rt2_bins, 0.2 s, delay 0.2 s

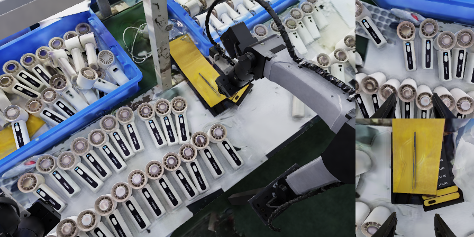R 357 -325 124, 24 -3 -97, 3 -100 4, 52. L 324 286 178, 47 10 -88, 22 -98 0, 51. Camera 150 1 761, 30 -20 -93, -56 -83 -1

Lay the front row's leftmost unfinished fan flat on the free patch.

0 110 113 126 130 126 111 110 128 128 128 128 128 128 115
